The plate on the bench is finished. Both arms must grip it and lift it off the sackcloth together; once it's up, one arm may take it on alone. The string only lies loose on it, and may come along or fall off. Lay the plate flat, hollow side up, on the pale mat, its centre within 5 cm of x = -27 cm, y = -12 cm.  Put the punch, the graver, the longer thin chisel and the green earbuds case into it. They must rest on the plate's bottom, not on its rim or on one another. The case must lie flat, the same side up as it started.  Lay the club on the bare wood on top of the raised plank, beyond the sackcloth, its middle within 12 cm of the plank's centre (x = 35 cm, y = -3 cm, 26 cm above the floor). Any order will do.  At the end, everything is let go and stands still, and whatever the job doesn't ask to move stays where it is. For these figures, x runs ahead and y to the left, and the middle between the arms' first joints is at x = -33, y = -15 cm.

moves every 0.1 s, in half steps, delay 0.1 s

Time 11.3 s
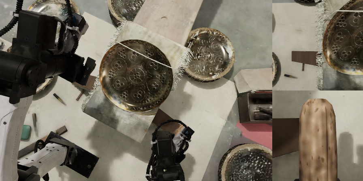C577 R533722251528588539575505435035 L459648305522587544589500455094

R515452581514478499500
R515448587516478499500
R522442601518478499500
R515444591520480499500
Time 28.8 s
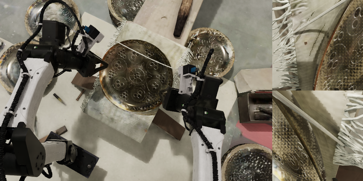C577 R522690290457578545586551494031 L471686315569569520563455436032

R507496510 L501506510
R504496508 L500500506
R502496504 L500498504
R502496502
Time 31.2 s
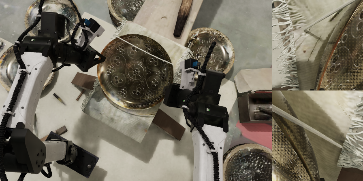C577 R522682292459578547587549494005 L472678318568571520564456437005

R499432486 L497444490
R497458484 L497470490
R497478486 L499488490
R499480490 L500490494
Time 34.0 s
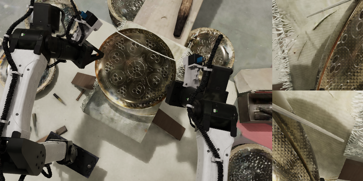C577 R522673291459579545587549492005 L472669317568570520563457435008

R502498504504496498496 L500506494492496500519
R494498504510484491496 L499514482480490499500
R488500505511478489496 L499516480476488497500
R488500505511478487496 L497516480476488497500
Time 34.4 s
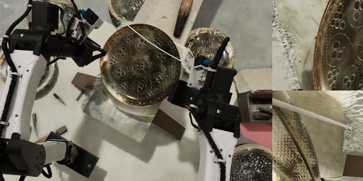C577 R524672290459579546583553482005 L472668319569569524560465429029

R492500504511480487496 L479494475476490497500
R494500504509484489496 L460474472478490499500
R517502483510484491496 L442460473486492499500
R544502463508486494496 L439458475494494498500
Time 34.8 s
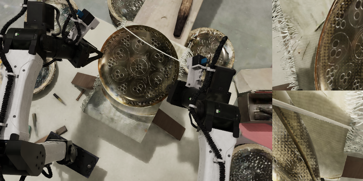C577 R523672290459579546585552488005 L468665317567570523564461434029

R544502459506488496496 L458476472494500498500
R557508441502492498496 L468508472494500498500
R554518427498492500496 L472530474500500498500
R542526422494488502496 L473540478
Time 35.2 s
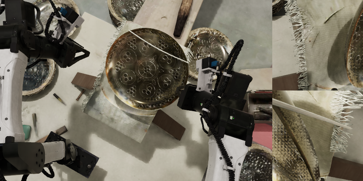C577 R531670288460577550587549495005 L460663315565572525567462436029

R534532422492488504496 L469558480502498500500
R526532428490488507496 L467568490506498500500
R520534429490488509496 L463580492508496502500
R507530440489490511496 L472556500508496502500
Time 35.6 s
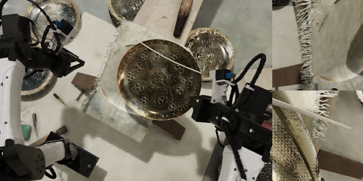C577 R541670281461577551589546498005 L454672311564573525569461439029

R504530438489490511496 L474556501512498501500
R504532434489490513496 L470562502512498503500
R510534427489492515496 L464582494510496503500
R504534434487494515496 L472562498508496504500
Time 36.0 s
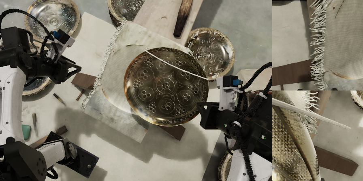C577 R546671277462577552590543502005 L449682309562573529571464439029

R500534432485494517496 L474562501510498503500
R496534432485492517496 L472566502512498505500
R500538424485492519496 L466584494508496506500
R492538432483494521496 L474566495506496504500
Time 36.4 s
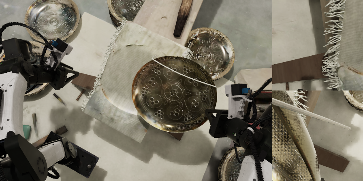C577 R552672272464577552592540505005 L445692308560573533573467440030

R490540430483492523496 L472568498508496506500
R488542431483492523496 L470576498508496506500
R494546424483492525496 L465594490506494506500
R486546433480494527496 L474576493502496504500
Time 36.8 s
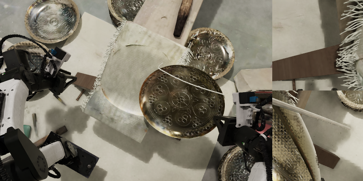C577 R559673267466577554593535508005 L441701307557573537576471441030

R482548433480494529496 L474580495502496504505
R480552431480494531496 L474582495504496506505
R486558425478494531496 L471600486502494504500
R478558433476496533496 L477580487
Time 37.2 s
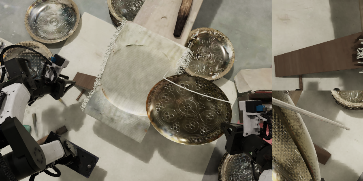C577 R564674262469578555595530511005 L437712306554574540578475443034

R476562433476494535496 L477580491504496504500
R476566427476492535496 L476582495506494506500
R483572419476494535496 L477598487504492506500
R474566425476496537496 L483578487502494504500
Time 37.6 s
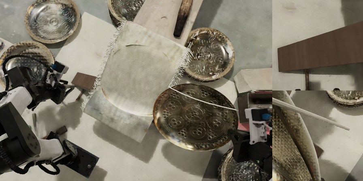C577 R570677258471578555596526514005 L433724304551574543580477445034

R470568424476494537496 L486578495504494506500
R470572422476492535496 L488582501508494506500
R475578411476492535496 L492600496504492506500
R465574420476494537496 L496578492502492504500
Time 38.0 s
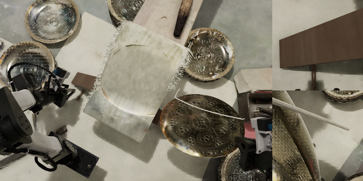C577 R576680252473579556596521517005 L431736303548575545582480446034

R463582418476490535496 L500568506504490504500
R461588414478488533496 L507568518506486502500
R457584420480490535496 L513564511500486498500
R451594421478490531496 L516544499498490496500
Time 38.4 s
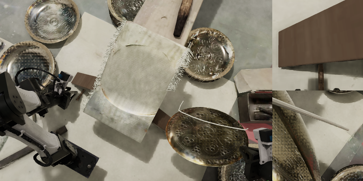C577 R581686245475580554597516520005 L431747304545575548584483448034

R440594429478488529496 L506516502500492498500
R430594434478488529496 L504510498500494498500
R428580438478492533496 L509514487494494494500
R427570444478494533496 L513514483492494494500
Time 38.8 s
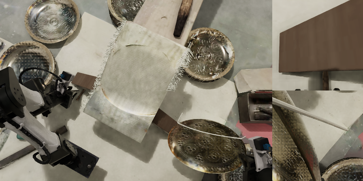C577 R584695240478582552596510525005 L430749306543574551585486449034

R423562448480496535496 L515516481492496492500
R417562451478498537496 L515514481492496494500
R413556449478500539496 L511510485494498496500
R415552449478500539496 L506504494
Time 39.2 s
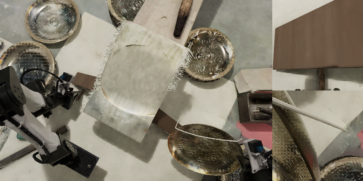C577 R584701238480583552596505528005 L432750305543575550586483452034

R415548449478500539496
R415546449478500537496
R413546449476502537496
R413540451476502539496
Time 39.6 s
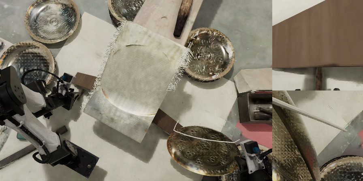C577 R584704237481584551595503530005 L432751304543575550586482452034

R413532453478502541496
R415526455478502541496
R413526455478504541496
R413526455478504543496
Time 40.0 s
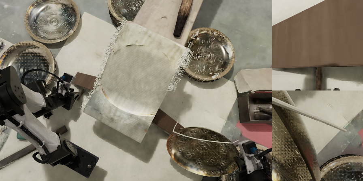C577 R584705237482584550595502530005 L432751304543575550586482452034

R413526455478504543496
R417522457478504541496
R426512464482502539496
R434504472486502535496
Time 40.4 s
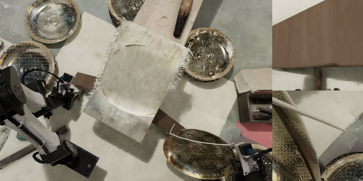C577 R581708234479585547595507529005 L432751304543575550586482452034

R443498479488502531496
R449498483490502529496
R455498487491502525496
R463498490493500520496
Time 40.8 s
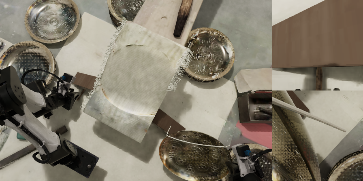C577 R577708232474585545595514528005 L432751304543575550586482452034

R469498492495500516496
R478500493497500512496
R484500497499500510496
R490502499
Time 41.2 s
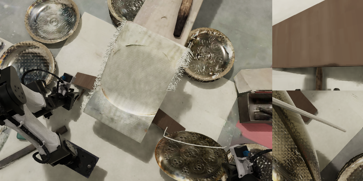C577 R574708231469585543594520528005 L432751304543575550586482452034

R496502500
hold
hold
hold
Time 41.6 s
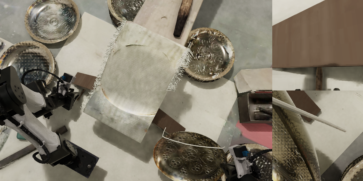C577 R573708231467584543593523527005 L432751304543575550586482452034

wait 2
R486522499498492492496
R472544496495484484496
R458564498491484480496
R460568502486484473496
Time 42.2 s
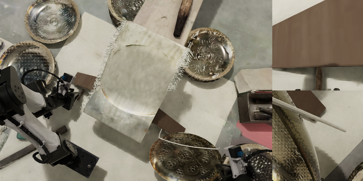C577 R568713230463584540592527528005 L432751304543575550586482452034

R486548507490488467496
R493542510488498469496
R489544511484506473496
R495536510487506477496
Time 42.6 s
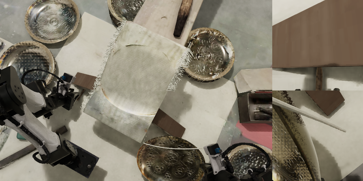C577 R558722229464588532591526533005 L432751304543575550586482452034

R480534509485508485496
R474532507485512487496
R462536508485514489496
R450534505484514493496
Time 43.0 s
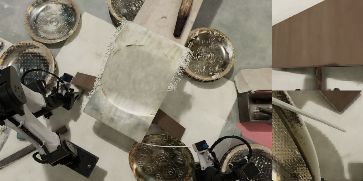C577 R549728229463590523591530527005 L432751304543575550586482452034

R450532505484516495496
R450530507486518497496
R450530509486518497496
R449530511488518499496
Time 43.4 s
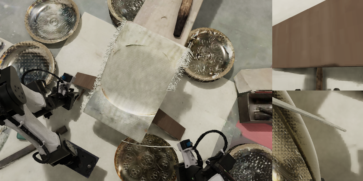C577 R535733226458590512590540518005 L432751304543575550586482452034

R471522518496516496496
R467526518494518500496
R459534518490518507496
R465530520496514506496
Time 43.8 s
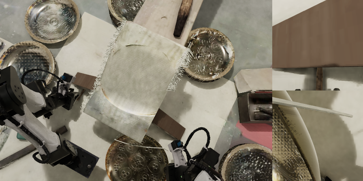C577 R526736223456590504590544506005 L432751304543575550586482452034

R463534514493514510496
R465536514491518513496
R469542514489522517496
R471544512489520517496
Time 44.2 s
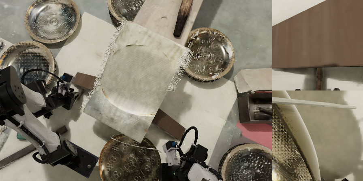C577 R519742220449586494586551491005 L432751304543575550586482452034

R477544513495518514496
R481544519503514510496
R489536525510508505496
R496534528516502501496
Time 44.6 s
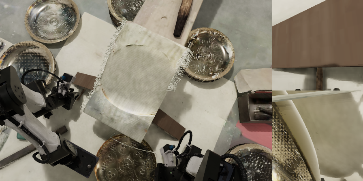C577 R514748216440579488579555473005 L432751304543575550586482452034

R498532528520498501496
R495530524520496499496
R495526522520494499496
R497518524520494499496
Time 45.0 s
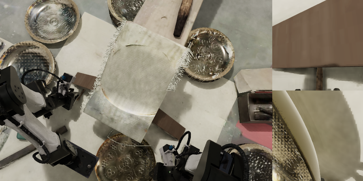C577 R513752217440579490578555471005 L432751304543575550586482452034

R497518522520494501496
R497520518518494501496
R497522516518494501496
R497518518518494501496
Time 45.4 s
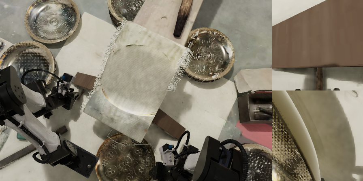C577 R513754217440580490578555471005 L432751304543575550586482452034

R499514520518494501496
R501510520518494499496
R503510520518494497496
R503508520518494497496
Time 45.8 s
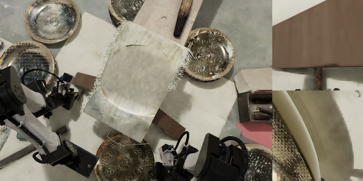C577 R512755217439579491577557471005 L432751304543575550586482452034

R503508518516494497496
R503506514514494497496
R500504508510494499496
R498502504508496500496
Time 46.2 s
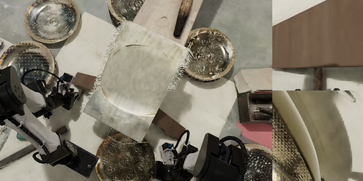C577 R513756219440580494578557475005 L432751304543575550586482452034

hold
hold
hold
hold
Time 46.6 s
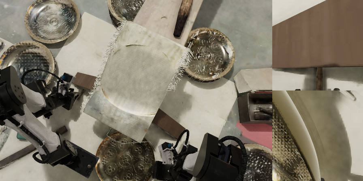C577 R513756220441580496579557477005 L432751304543575550586482452034

hold
R500500498498500500518
R500500498498500500518
R502500496498500500514
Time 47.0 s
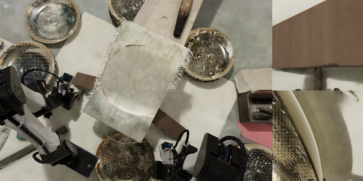C577 R512756220439579497578559478014 L432751304543575550586482452034

R508506494496498494500
R508506494496498494500
R508506494494500494500
R524486495494500494500
R538466496496500494500
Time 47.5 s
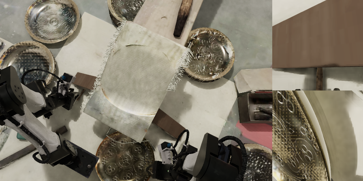C577 R512755220438578497577560479022 L432751304543575550586482452034

R562440502496498494500
R583426515502496492500
R603412516500492494500
R614406506496488494500
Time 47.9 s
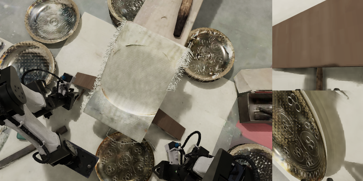C577 R519747222438578500576561476022 L432751304543575550586482452034

R606410492492488494500
R591416483490486497500
R553442475488484497500
R531464476490486497500
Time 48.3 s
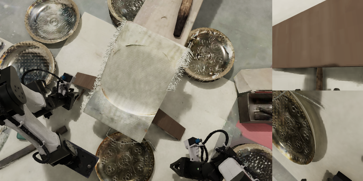C577 R535735226438578501576561476022 L432751304543575550586482452034

R517482479492488492500
R521490487495490490500
R528494494499492486500
R530496496499494484500
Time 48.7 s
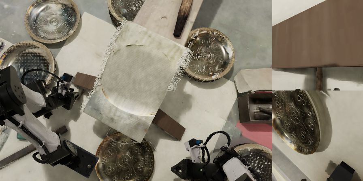C577 R534732223434575496574563476022 L432751304543575550586482452034

R528498498499496486500
R522500501499498490500
R512502499
R504502500
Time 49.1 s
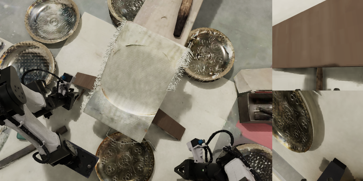C577 R538731223439579495578558478022 L432751304543575550586482452034

hold
hold
hold
L504512502500502498500
L506524506500504500500
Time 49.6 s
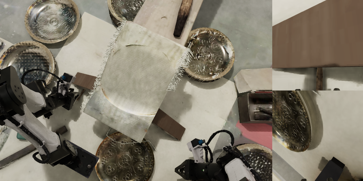C577 R538731223440579494578558478022 L432751304543575549586482452034

L508532502
L506530502
L498518506506500504500
L496512508508500504500
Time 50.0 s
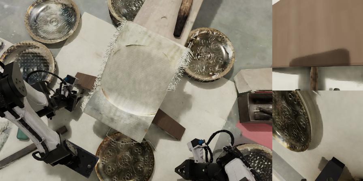C577 R538731223440579494578558478022 L434756302546576546585479452034

L497508510508500504500
L496508506506500502500
L498508504
L498508506506500502500
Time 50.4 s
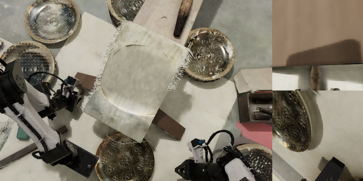C577 R538731223440579494578558478022 L434758302545576547585479451034

L498508506506500502500
L498506506506500502500
L498504506506500502500
L498504506
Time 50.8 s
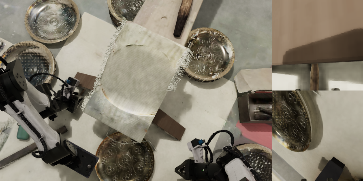C577 R538731223440579494578558478022 L434760302545576547585480451034

L498506502
L500508500
L500508498
L500508496500500502466
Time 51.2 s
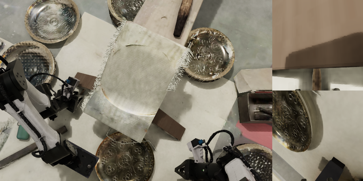C577 R538731223440579494578558478022 L434760303545574549585481450034

L500508494498500502466
L498506496498500502486
L498506496498500502491
L498506496498500502491
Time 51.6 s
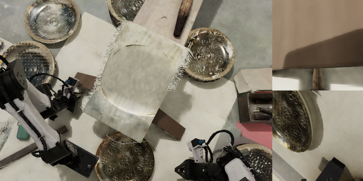C577 R538731223439579494578558478022 L434760303545574549585481450010

L498504496498500502491
L498504496
L498504496
L498504496
L498504496
L498504496
L498504496
L498504496
L498504496
L498504496
L498504496
L498504496
L498504496
L498504496
L481488479
L464472460
L451446443490492503491
L446422433482488505491
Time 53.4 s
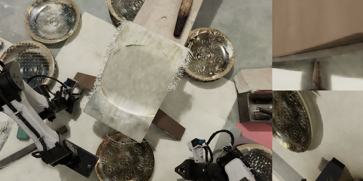C577 R538731223440579494578558478022 L431760301543575549586483451010

L470394432472486504491
L492384424462482502491
L515376415454474501491
L529372406448466499491
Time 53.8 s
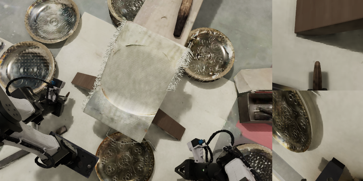C577 R538731223440579494578558478022 L421743296531582547591489460010

L542380399448462495491
L552390399448462493491
L549400411454464495491
L544404423462468498491
